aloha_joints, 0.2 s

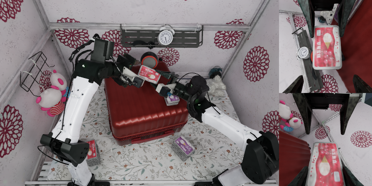R joints 27 90 67 29 -31 -55, 382 -5 376, 51 85 10, 39 -34 86, 59. L joints -19 102 127 -62 27 103, 389 86 411, 52 -67 -53, -40 35 -85, 84. Camera -121 77 879, 64 -2 -77, -1 -100 1
[-0.334, 1.778, 2.214, -1.086, 0.478, 1.795, 0.91, 0.473, 1.566, 1.171, 0.515, -0.549, -0.956, 0.64]

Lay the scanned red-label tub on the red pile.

[-0.352, 1.779, 2.203, -1.051, 0.453, 1.770, 0.93, 0.473, 1.566, 1.171, 0.515, -0.549, -0.954, 0.52]
